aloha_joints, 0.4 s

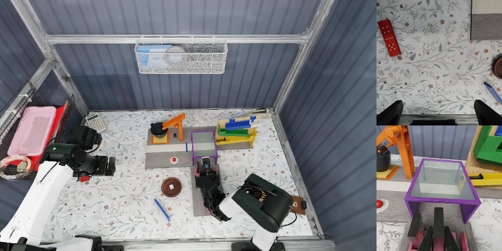R joints 46 101 23 55 42 12, 326 -122 84, 95 2 -30, 5 -100 6, 10. L joints -7 73 74 -75 -4 -5, 254 284 218, 29 1 -96, 0 -100 -1, 88. Camera -113 -45 925, 63 0 -78, -2 -100 -1
[-0.114, 1.281, 1.296, -1.303, -0.063, -0.088, 1.00, 0.809, 1.762, 0.393, 0.956, 0.738, 0.201, 0.11]

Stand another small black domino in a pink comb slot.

[-0.114, 1.281, 1.296, -1.303, -0.063, -0.088, 1.00, 0.801, 1.789, 0.382, 1.069, 0.738, 0.207, 0.04]
